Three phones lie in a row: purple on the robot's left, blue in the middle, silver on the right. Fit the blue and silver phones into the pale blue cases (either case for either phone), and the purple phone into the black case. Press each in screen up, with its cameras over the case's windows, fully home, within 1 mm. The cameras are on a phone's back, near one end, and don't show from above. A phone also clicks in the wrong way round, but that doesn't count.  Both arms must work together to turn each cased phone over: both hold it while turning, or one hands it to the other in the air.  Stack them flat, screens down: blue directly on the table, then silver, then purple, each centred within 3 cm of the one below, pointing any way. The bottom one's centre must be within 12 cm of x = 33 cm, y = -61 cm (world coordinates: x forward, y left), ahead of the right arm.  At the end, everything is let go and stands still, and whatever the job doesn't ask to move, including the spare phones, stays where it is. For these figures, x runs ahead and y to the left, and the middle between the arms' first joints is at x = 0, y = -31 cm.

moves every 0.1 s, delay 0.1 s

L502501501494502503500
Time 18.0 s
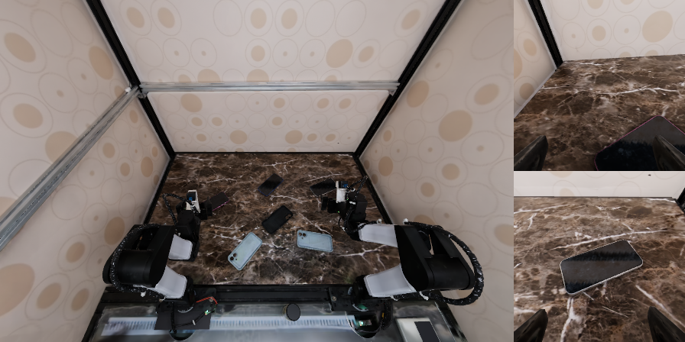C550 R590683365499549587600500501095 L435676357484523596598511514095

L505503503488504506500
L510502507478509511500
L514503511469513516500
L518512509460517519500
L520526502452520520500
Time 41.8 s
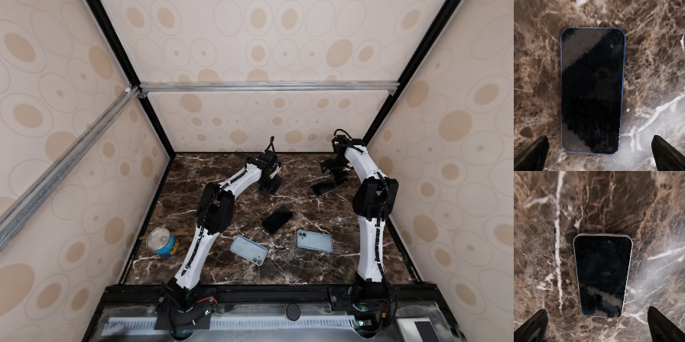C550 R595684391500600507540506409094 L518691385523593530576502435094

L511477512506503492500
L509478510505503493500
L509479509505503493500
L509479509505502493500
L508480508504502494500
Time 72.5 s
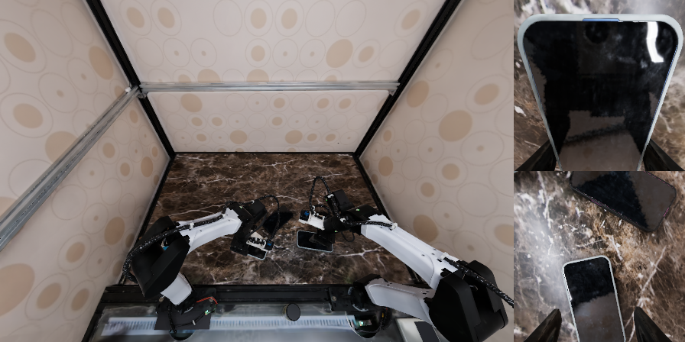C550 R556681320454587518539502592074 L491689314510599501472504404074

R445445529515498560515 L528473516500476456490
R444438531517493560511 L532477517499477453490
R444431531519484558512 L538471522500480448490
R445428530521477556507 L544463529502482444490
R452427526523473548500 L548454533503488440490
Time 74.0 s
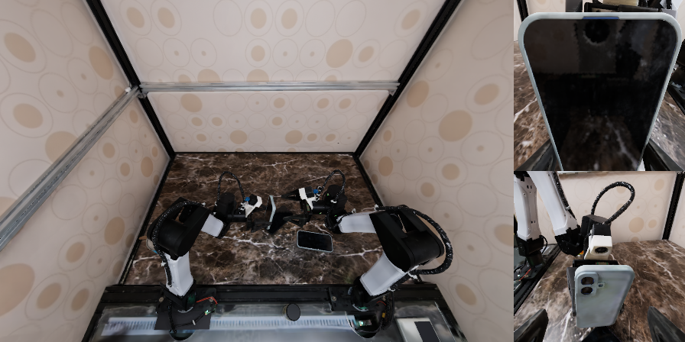C550 R528658336400502502502505600094 L516674336599513506508484402074

R499488500504498502500 L502463498515506489490
R500493499 L501472500513504492490
R500495499 L501476501512502494490
R500497500 L501480502511501495490
R500498500 L501485501509500496490
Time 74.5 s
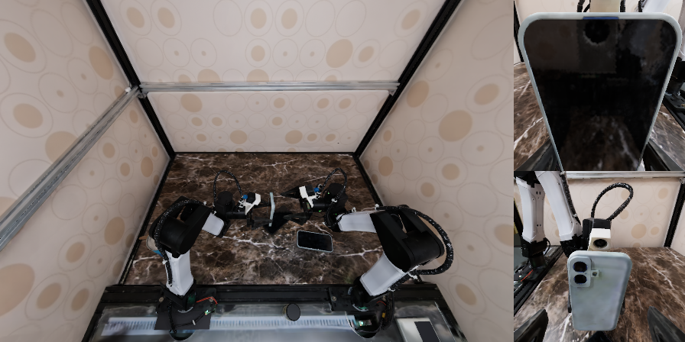C550 R528655336400501500500502600094 L516668336600505502502491400074

L500488501507500497490
L500491501505500498490
L500494501503499499490
L500496501
L500498501
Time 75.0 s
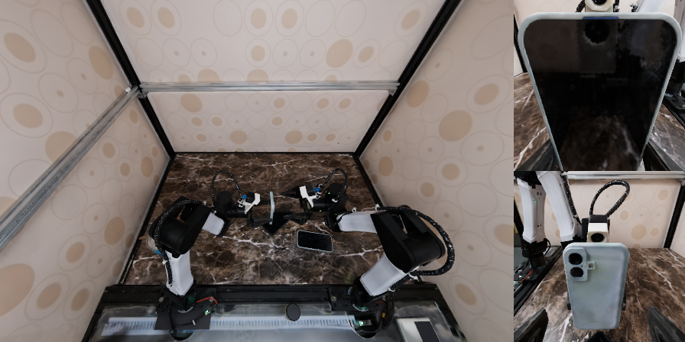C550 R528655336400501500500502600094 L517665336600503501501497400074

L500498501
L500498501
hold
hold
hold
L500502500
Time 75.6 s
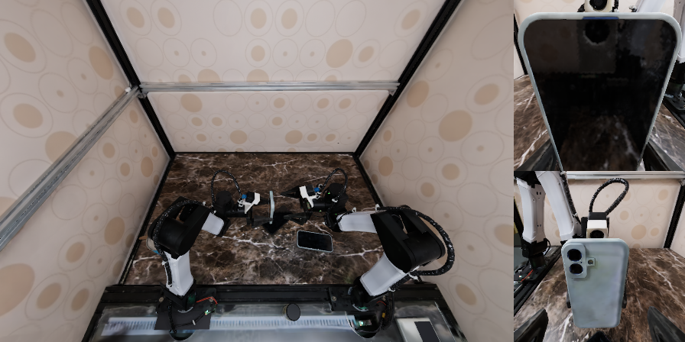C550 R528655336400501500500502600094 L517664336600502502502498400074

L500503500
L500503499
L500502499
R493502502498502499500 L500502499
R486504505497504498500 L500502499
R479504504497504497500 L500502499
R475503506498504497500 L500502499
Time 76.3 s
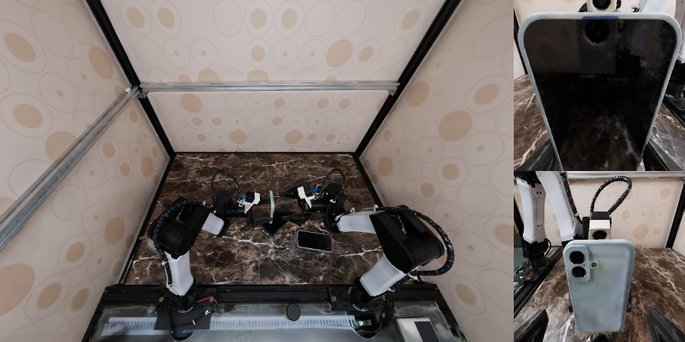C550 R524655335400501499499504600094 L517664336600502502502498400074

R478503507499504497500 L500502499
R481503507500504497500 L500502499
R487502505501502498500
R490501502502500499500
R495501503
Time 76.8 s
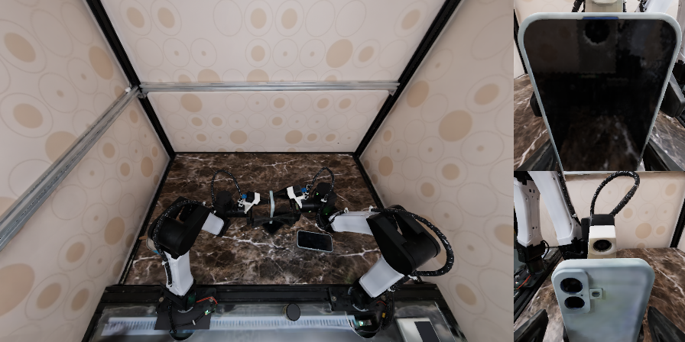C550 R516654334400503498498503600094 L517664336600502502502497400074

R497502504
R499503505
R499504505
R499504505
R499504505
R499504504
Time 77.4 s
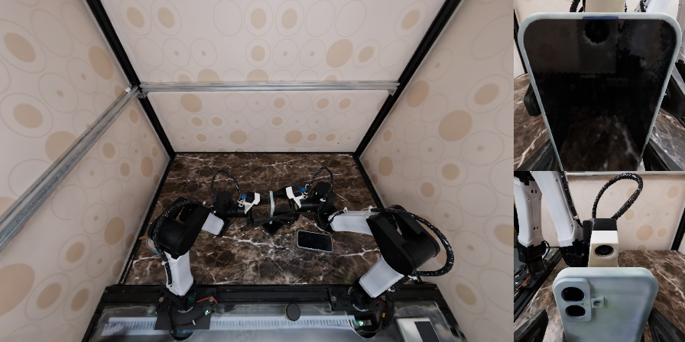C550 R516654334400503498498501600094 L516665336600502502502497400074

R500505503
R500505502
R500504502
R500502501
hold
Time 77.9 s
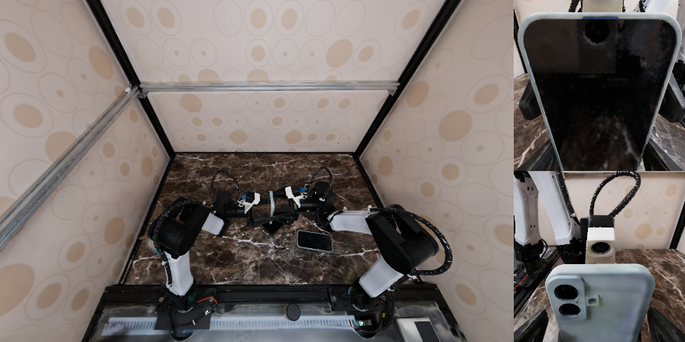C550 R516655335400504499499502600094 L516665336600502502502497400074

hold
hold
R500499500501500500460
R500499500501500500460
R500499499500500500460
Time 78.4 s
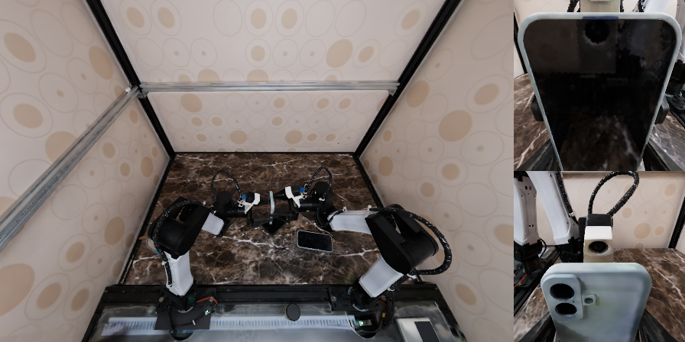C550 R516655335400504500500502600074 L516665336600502502502497400074

R500499499500499501460
R500499499500499501460
R500500499500499501460
R500499499
R500499499
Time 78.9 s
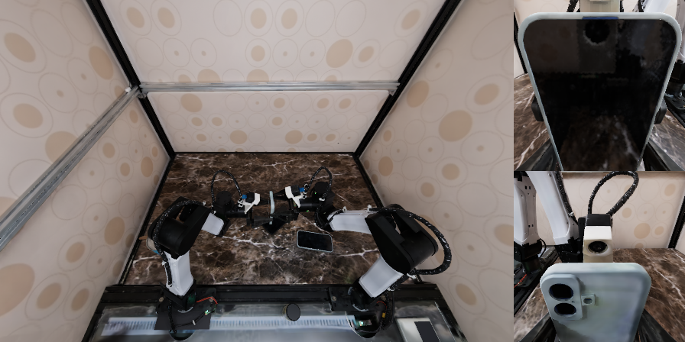C550 R516655335400504499499502600074 L516665336600503502502497400074

hold
hold
hold
hold
hold
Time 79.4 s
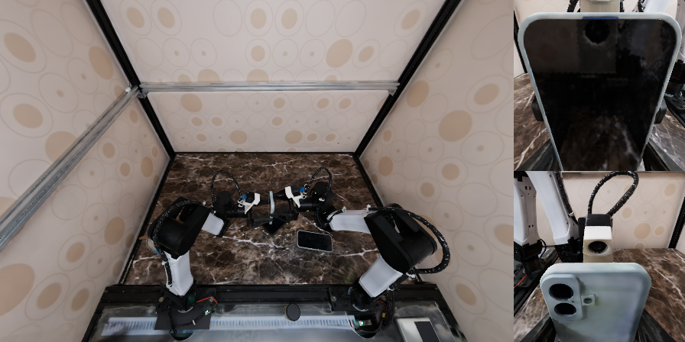C550 R516655336400503499499502600074 L516665336600503502502497400074

L500499501500500499522
L500499501500500499522
L500499500500500500519
hold
L500503500
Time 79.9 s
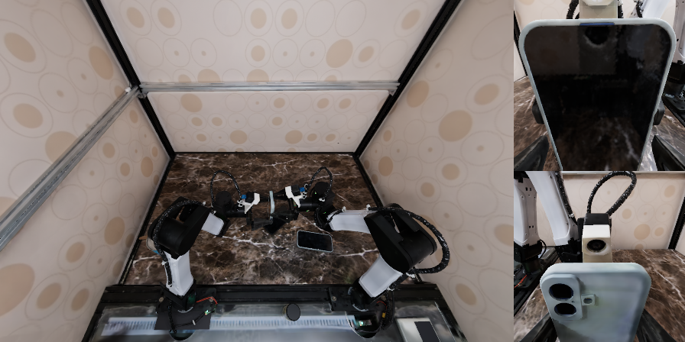C550 R516655336400503499499502600074 L516664336600502502502499400094

L500503500
L500503500
L500503500
R513501501500501499490 L488502500
R525501502 L475501500
R542509509496512491490 L489509492493497509500
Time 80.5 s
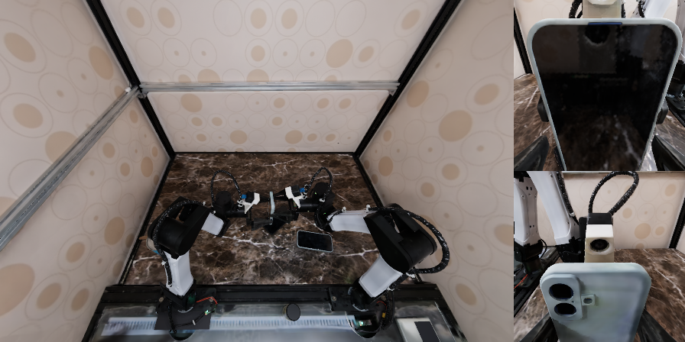C550 R518656335400504500500504600074 L514665337600502504504497400094

R554515517494523484490 L510518481487496517500
R559523521492530476490 L541526472485497530500
R560536525488533469490 L557540471483496540500
R562550525482531462490 L557549478486496550500
R564554524479529458490 L548553483491497555500
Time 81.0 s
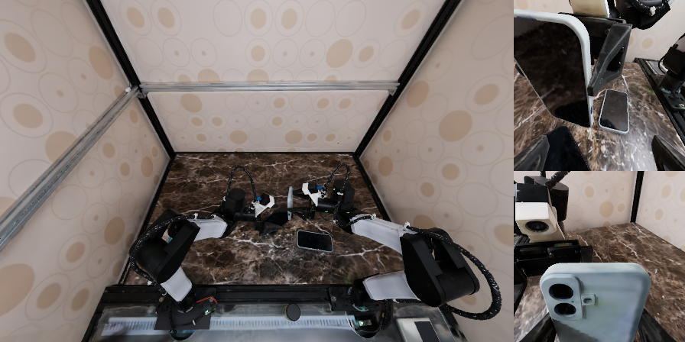C550 R539662344410529533536507593074 L531667328595531502506486401094

R566547523480523454490 L535555484496501558500
R568542519480518452490 L527561483499505560500
R568542516477511451490 L518563480502510561500
R569546511472506450490 L512557478505514559500
R570546505468500451490 L504547479506516553500
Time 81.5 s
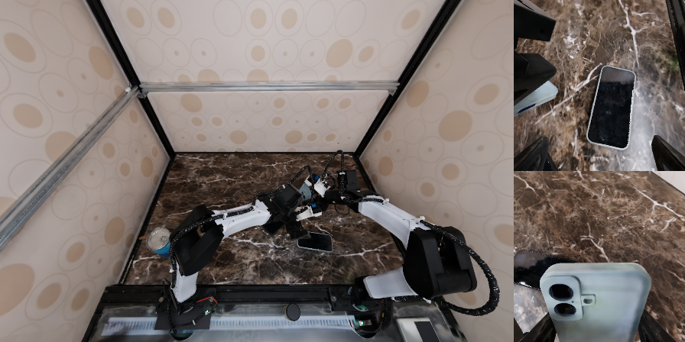C550 R561675358450576540561498579074 L556678323560580498503495400094

R570541501466496452490 L497540481506516547500
R566537496467493457490 L486532485503513538500
R561534491468491461490 L480526488502509531500
R545534481474492472490 L476520490499506522500
R531535477480494482490 L479515492499504515500
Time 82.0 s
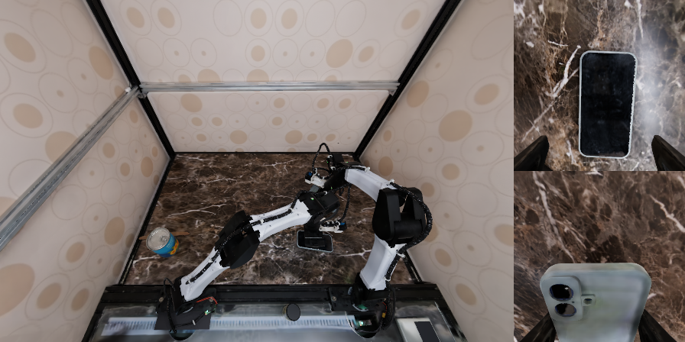C550 R581691368493599512557494582074 L561685319525597499489502401094

R519526475486496489490 L483513495498502510500
R513520479490497494490 L489511496498502507500
R509513482492497496490 L492510497498502505500
R508508484492498497490 L494510497498501505500
R507505485492498497490 L496509498499501504500
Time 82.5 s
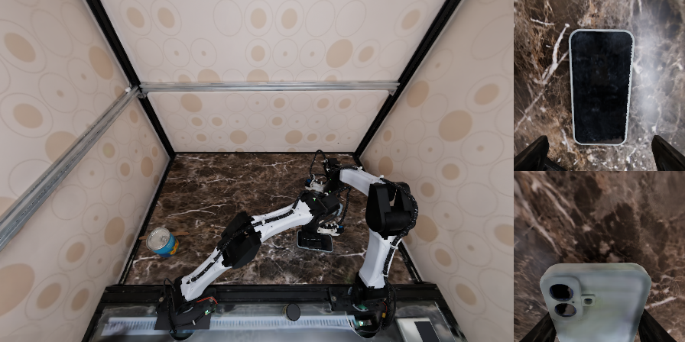C550 R584697365499600507554495584074 L557687318519598498487500401094

R507505484492498497490 L497507499
R507504484492498497490 L498503499
R507504484492498497490
R506504484492499498490
R505502486493499498490
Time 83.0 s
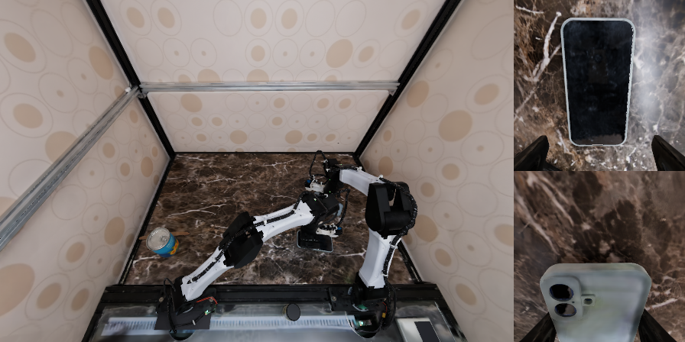C550 R584698364500600504553496585074 L556689318516599497487499401094

R503501489495500499490
R501499493497500500490
R500499497
hold
hold
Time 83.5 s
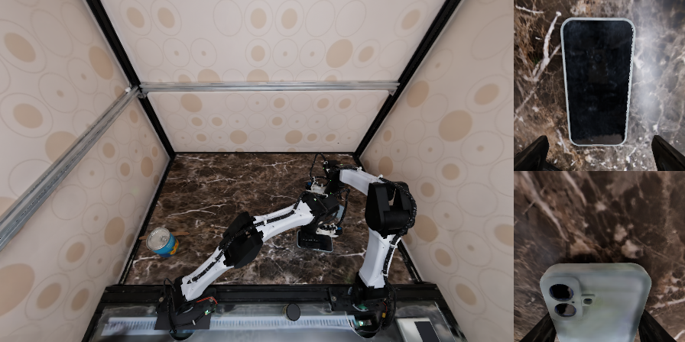C550 R585699362501600500553500585074 L556689318516599497487499401094

hold
R499499502
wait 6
L507505502500500498500
L514511504501500496500
L517521504501500496500
L516530503
L512529501
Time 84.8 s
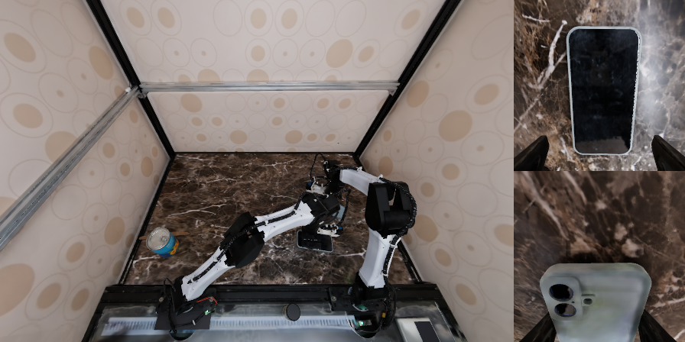C550 R585698362501600500553500585074 L559692319519598498487501401094

L509524499
L503519495499501501500
L497519492498501503500
L495518492497500504500
L495517493498500503500
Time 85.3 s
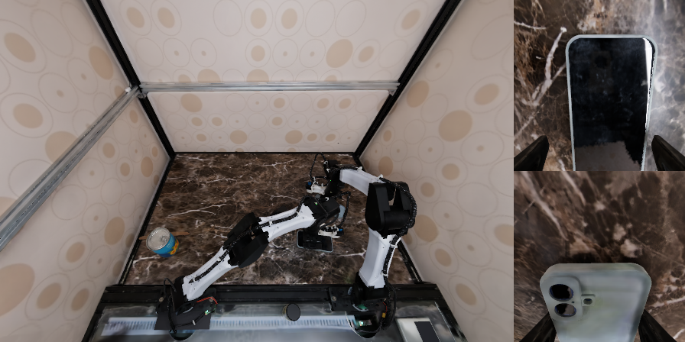C550 R585698362501600500553500585074 L561696319519598499486501401094

L496514495498500503500
L497512495498500502500
L498510496
L498510496
L498510496
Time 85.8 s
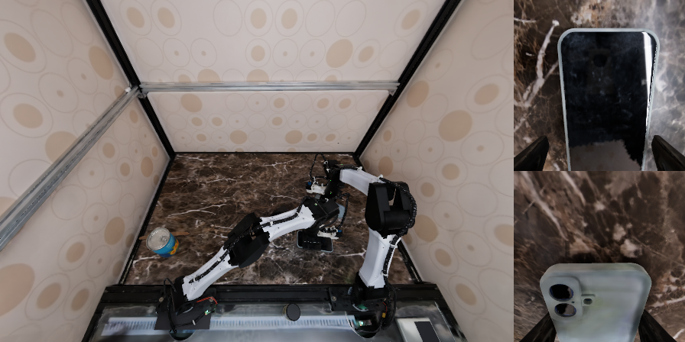C550 R585698362501600500553500585074 L561698319518598498486501401094

L498508496
L499505497
L501501498
hold
hold
